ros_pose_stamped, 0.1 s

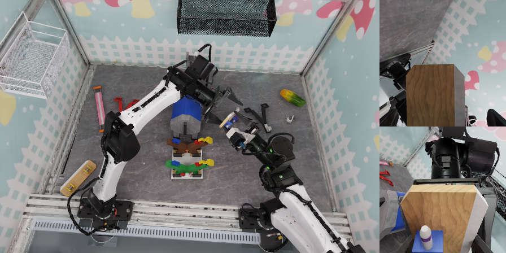R 258 -136 286, 73 68 3, 47 -54 70, 56. L 300 -137 264, -30 -85 -44, 45 -53 72, 90. Camera -145 -12 944, 49 2 -87, 6 -100 1
right_pose: {position: {x: 0.2581, y: -0.1355, z: 0.2856}, orientation: {x: 0.501, y: 0.481, z: 0.719, w: 0.008}}
right_gripper: {position: 0.0556}
left_pose: {position: {x: 0.3003, y: -0.1373, z: 0.2640}, orientation: {x: 0.838, y: 0.129, z: -0.251, w: 0.467}}
left_gripper: {position: 0.0899}

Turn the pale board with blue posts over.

right_pose: {position: {x: 0.2594, y: -0.1372, z: 0.2869}, orientation: {x: 0.503, y: 0.478, z: 0.720, w: 0.011}}
right_gripper: {position: 0.0148}
left_pose: {position: {x: 0.3049, y: -0.1392, z: 0.2553}, orientation: {x: 0.840, y: 0.142, z: -0.244, w: 0.463}}
left_gripper: {position: 0.0904}
